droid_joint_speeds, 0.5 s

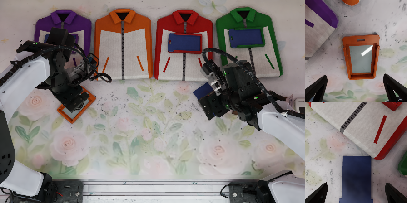R joints 21 82 36 -15 -7 -12, 285 -170 44, 40 29 -87, 58 -82 0, 89. L joints -11 98 64 -58 -2 32, 277 256 58, -4 5 -100, -68 -73 0, 89. Camera 1 -2 872, 30 1 -95, 0 -100 -1

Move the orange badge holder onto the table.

[0.00, 0.00, 0.00, 0.00, 0.00, 0.00, 0.01, -0.01, -0.04, -0.10, 0.07, 0.01, -0.10, 0.01]
